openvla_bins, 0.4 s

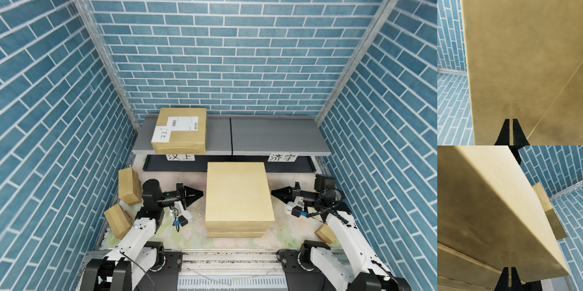R 221 190 711, -96 -11 27, 3 -96 -28, 3. L -73 194 712, 98 -11 17, -2 77 63, 3. Camera 881, 2 -64 -77

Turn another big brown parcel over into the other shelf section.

117 132 123 145 118 118 9 138 135 125 126 137 138 10
